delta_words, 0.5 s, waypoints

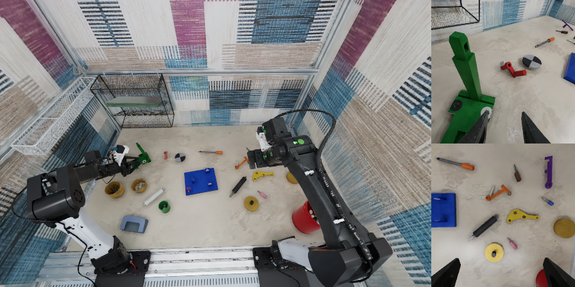R 177 548 353, -7 90 43, 99 0 16, 91. L -411 714 457, 68 39 62, 71 -15 -69, 38. Camera 794, -1 78 62, 100 1 0

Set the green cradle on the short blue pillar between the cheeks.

R right 0 tipaway 0 L left 35 down 20 away 34 tipaway 14 cw 5 tipright 2
